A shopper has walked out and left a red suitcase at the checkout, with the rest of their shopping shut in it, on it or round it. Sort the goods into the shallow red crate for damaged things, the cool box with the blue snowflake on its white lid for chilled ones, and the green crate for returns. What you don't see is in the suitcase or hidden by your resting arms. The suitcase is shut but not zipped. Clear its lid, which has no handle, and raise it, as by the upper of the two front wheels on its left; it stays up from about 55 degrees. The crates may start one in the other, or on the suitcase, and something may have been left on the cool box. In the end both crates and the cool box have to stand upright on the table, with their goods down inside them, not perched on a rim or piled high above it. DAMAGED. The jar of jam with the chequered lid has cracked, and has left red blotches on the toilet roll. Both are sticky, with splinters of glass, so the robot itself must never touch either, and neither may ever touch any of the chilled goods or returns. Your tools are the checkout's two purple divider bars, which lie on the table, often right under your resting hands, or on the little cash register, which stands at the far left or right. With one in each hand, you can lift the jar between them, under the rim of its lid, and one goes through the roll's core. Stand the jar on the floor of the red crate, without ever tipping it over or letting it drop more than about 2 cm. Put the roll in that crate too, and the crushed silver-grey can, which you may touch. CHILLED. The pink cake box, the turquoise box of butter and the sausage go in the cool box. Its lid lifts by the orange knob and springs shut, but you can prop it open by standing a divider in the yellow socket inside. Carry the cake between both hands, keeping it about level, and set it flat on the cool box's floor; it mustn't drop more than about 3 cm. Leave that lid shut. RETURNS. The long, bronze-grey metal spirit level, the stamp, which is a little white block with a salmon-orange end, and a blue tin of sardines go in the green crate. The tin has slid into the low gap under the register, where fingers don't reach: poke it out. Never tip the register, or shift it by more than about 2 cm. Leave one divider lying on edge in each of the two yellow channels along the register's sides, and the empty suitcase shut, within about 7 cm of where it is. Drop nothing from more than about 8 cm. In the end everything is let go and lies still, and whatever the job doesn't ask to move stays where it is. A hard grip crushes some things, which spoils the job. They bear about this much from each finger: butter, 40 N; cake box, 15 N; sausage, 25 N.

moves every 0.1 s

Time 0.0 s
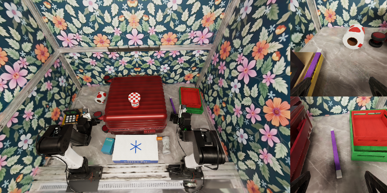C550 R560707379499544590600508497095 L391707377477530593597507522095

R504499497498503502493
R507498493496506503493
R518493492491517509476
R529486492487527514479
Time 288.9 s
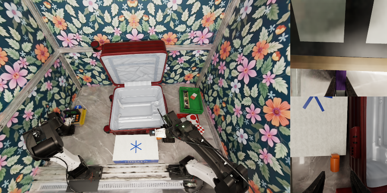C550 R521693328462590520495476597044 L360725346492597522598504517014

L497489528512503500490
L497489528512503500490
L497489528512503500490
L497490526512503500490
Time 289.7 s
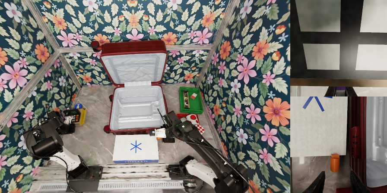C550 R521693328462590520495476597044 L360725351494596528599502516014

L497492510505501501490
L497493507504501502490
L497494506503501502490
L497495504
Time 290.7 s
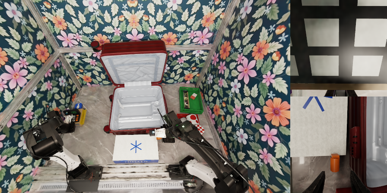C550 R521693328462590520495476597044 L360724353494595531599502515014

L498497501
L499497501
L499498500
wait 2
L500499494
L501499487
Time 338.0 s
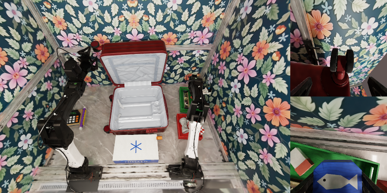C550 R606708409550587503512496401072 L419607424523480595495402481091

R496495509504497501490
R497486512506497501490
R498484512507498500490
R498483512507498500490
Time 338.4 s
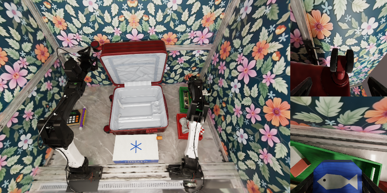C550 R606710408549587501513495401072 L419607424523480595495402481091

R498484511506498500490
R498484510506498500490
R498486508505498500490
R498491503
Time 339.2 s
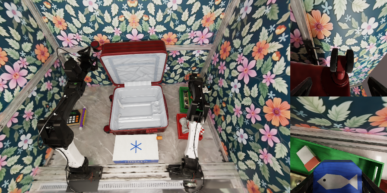C550 R605705411549587509515501401072 L419607424523480595495402481091

R500505498
R500504498
R501502499
R501502499
R501502499
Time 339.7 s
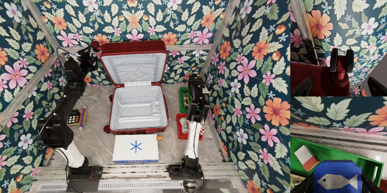C550 R605706411549587508515500401072 L419607424523480595495402481091

hold
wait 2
L501498504
L501496507
L504492517
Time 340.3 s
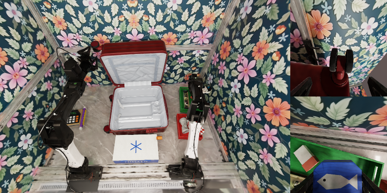C550 R605706411549587508515500401072 L419605424523479595495402480091

L506489528
L509495539
L509508545495500500500
L510516540493500500500
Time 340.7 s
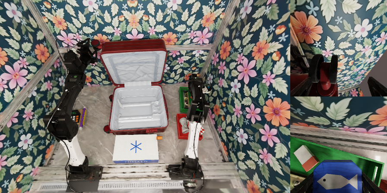C550 R605706411549587508515500401072 L418598433522475594495403476091

L511516532494501500500
L511516522495501500500
L509513516496501500500
L508513513496500500500
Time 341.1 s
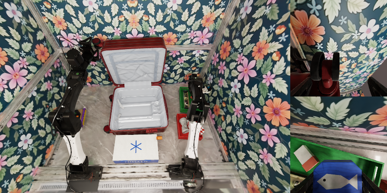C550 R605706411549587508515500401072 L420599437522478595495403478091

L507513511497500500500
L507513511497501500493
L507513511497501501493
L507513511497501501486
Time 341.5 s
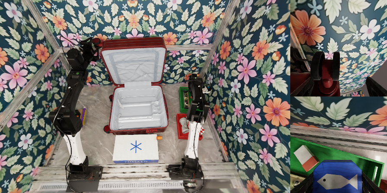C550 R605706411549587508515500401072 L420599438522478595495402479083

L506512509498501501486
L505509506498501500486
L501503502499500500486
L499500500500500500486
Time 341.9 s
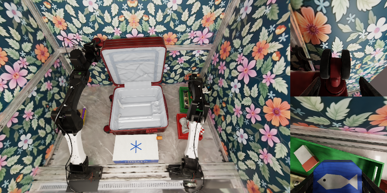C550 R605706411549587508515500401072 L422602440523481595495402482063

L499498499501500500486
L499495498502500500486
L499493498503500500486
L499490496503500500486
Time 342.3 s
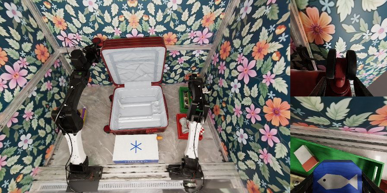C550 R605706411549587508515500401072 L422605441523483596495401484044

L499490496504500500486
L499490496503500500486
L499496498501499500486
L499498498500499500486
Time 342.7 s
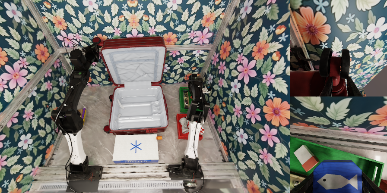C550 R605706411549587508515500401072 L422602440523480595495402480021

L499499499500499500486
L499502499498500500489
L499503500498500500491
L500505500497500500494
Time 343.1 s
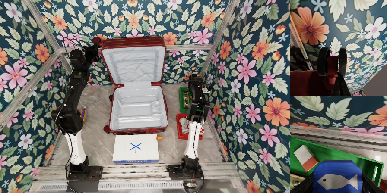C550 R605706411549587508515500401072 L422602440523479595495402480001

L500502499
hold
L500499498
L500498498
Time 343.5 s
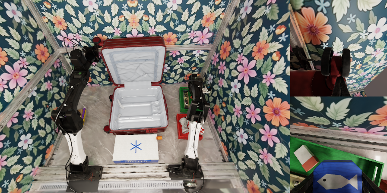C550 R605706411549587508515500401072 L422603441523481595495402482000

L500497498
L499497498
L500497498
L500497498
L500497498
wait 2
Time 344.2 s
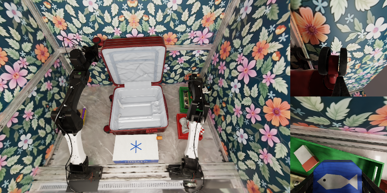C550 R605706411549587508515500401072 L421602440523480595495402481000

hold
hold
hold
L500502501
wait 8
R500503500 L499500499
R499505500 L499500497
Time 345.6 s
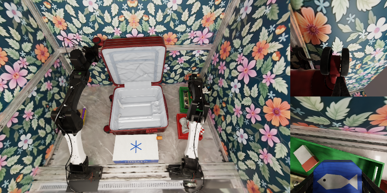C550 R605707411549587507515500401072 L421603440523482596495402482000

R499512501 L499499496501500500540
R500515502 L500495495502500500540
R501517503 L499491496503500499540
R501516504 L499491497504499499540
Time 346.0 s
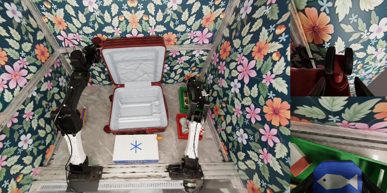C550 R604715409548588504515496401072 L421604440523482596495402483057

R501513506504501499490 L499493498506499499540
R501511507504501499490 L498496500508498498526
R501507507505501499490 L497496501509497498511
R501507506504500499490 L496494501511496497500
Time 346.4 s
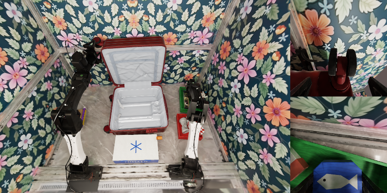C550 R605720410548588505515497401072 L421606441521478595495403478093

R501507504 L496491500512496497500
R501502505503501499490 L497492501513496497500
R501500505503501499490 L498494502512496497500
R501501503 L500497503511497497500
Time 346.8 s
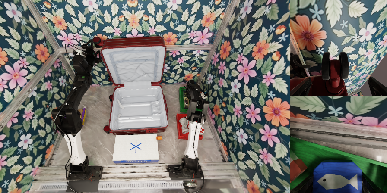C550 R605722411548587507515499401072 L419603440516466593494406467093

R500501502 L501502507509497497500
L502508510507498498500
L503512515503499498500
L504517519
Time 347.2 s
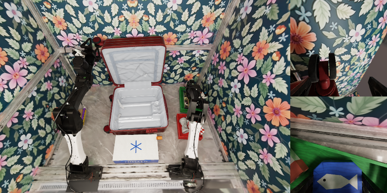C550 R605722411549587507515500401072 L418599439514458590493409458093

L505517520
L505512518
L506509517
L506510517
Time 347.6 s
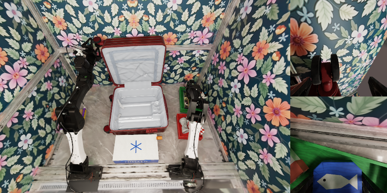C550 R605722411549587507515500401072 L418600442513457590493410458093

L506510517
L506509515
L506509514
L506510513
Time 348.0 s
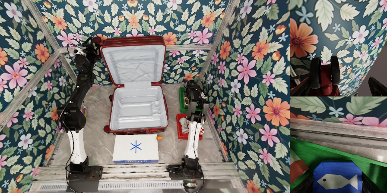C550 R605722411549587507514500401072 L418599444513458590493409458093

L506511511
L506511511
L506511510
L506511510
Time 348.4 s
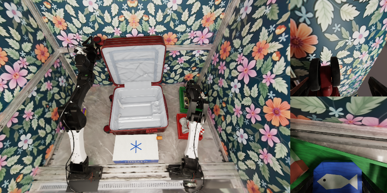C550 R605722411549587507514500401072 L419599445513457590493410458093

L505511509
L503511508
L500509506
L499506503
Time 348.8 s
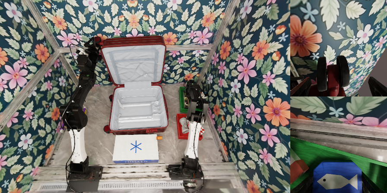C550 R605722411549587507514500401072 L420602447513459590493409459093

hold
hold
hold
hold
R500501499500500500514 L498500500
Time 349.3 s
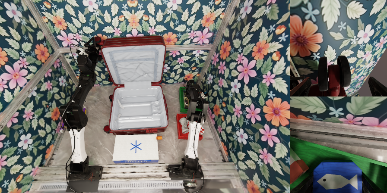C550 R605722411549587507514500401072 L420602447513459590493409460093

R500501499500500500513 L498500500501500500500
R500500500500500500512 L497500502502501500500
R501498501 L497500503502502500500
R500495501 L497499504503504500500
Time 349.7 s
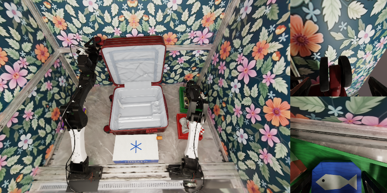C550 R605723411549587507514499401083 L420603447514459590492409460093

R500491501 L497498504504505500500
R500481501 L497496503505505501500
R500471501 L498495502505505501500
R500464500 L501493501505504501500
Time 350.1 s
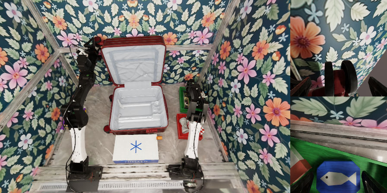C550 R605719412549587508514501401083 L419603450516458589490409459093

R500463498 L502492501504504501500
R499456482498493504500 L502492501503503501500
R498447470499487507500 L501494502502502501500
R493447447500479510500 L501498503
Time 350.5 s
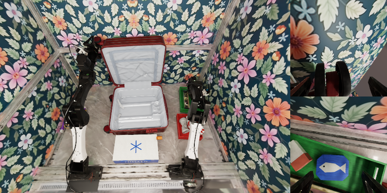C550 R604711408548588507518498402083 L419600449517455587489411456093

R491442440506473511500 L501502506
R491444438511469509500 L501504507
R489449447515466506500 L502504507
R486451455516463503500 L502505506
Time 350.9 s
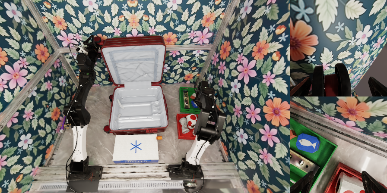C550 R602694379535591520544503410083 L419600451517454587489411455093

R485449458516461500500 L502504504
R483447457516458495500 L502504503
R479448452517456490500 L502503502
R470458450516454484500 L502502502
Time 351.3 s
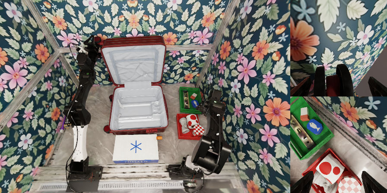C550 R598680359529585543572511431083 L419600451517455588489411456093

R465466450516452479500 L501502502
R468477466514459480500 L501502501
R475484481512466482500
R484489499508476489500
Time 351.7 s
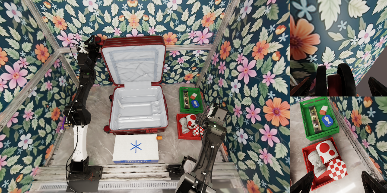C550 R590673344527574562591501459083 L420600452519455587489411456093

R491493507506484494500
R496493511505489497500
R497492510505492498500
R498492509505494499500
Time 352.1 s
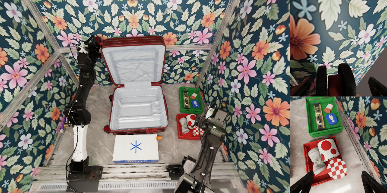C550 R589674344524574563594498466083 L420601452519456588490410457093

R498491509506495499500
R498491508506496500500
R498493505504498500500 L500497499
R499496503 L500496498
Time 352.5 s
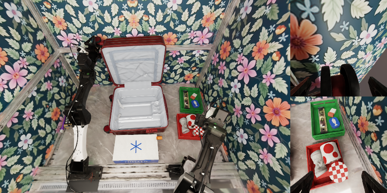C550 R589673346522572566595500469083 L420602452519456588490410457093

R499498501 L500496498
L500496498
L500496498
L500496498
L500496498
L500497498
L500496498
L500497498
L500496498
L500497499
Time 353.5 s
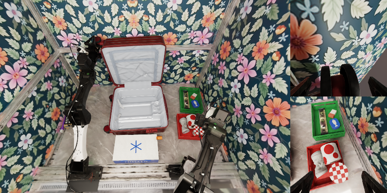C550 R589672346522571567595500470083 L420601452519456588490410457093

L500497498
L500498499
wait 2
L500501501
L500501502
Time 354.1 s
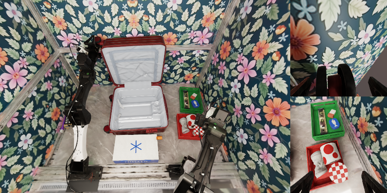C550 R589672346522571567595500469083 L420600451519455587490411456093

L500501502
L500502504
L501509507498500500493
L501511508498500500493
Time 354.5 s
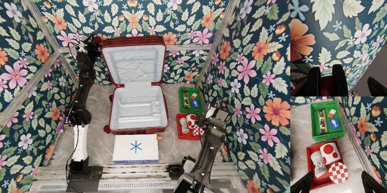C550 R589672346522571567595500469083 L420598451518453586490412454089

L501510506498500500486
L500509505498500500486
L500507504498500500486
L500504503499500500486
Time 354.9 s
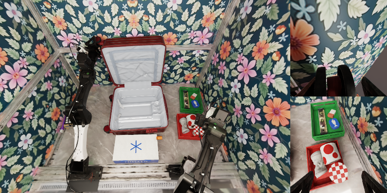C550 R589672346522571567595500469083 L420600452518455587490411456068

L500502502500500500486
L500500500500500500486
L500498499501500500486
L500496497501500500486
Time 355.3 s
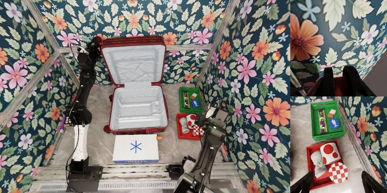C550 R589672346522571567595500469083 L420602453518456588490410458051

L500494497502500500487
L500495497501501499488
L500495497501501498489
L500495497
L500495497
L500495497
L500495497
L500495497
L500495497
L500496497
L500496497
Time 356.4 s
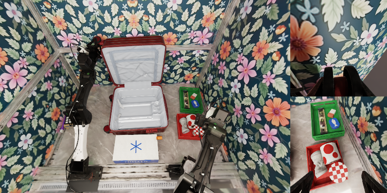C550 R589672346522571567595500469083 L419602453518456588492410457050

L500496497
L500496497
L500496498
L499496498
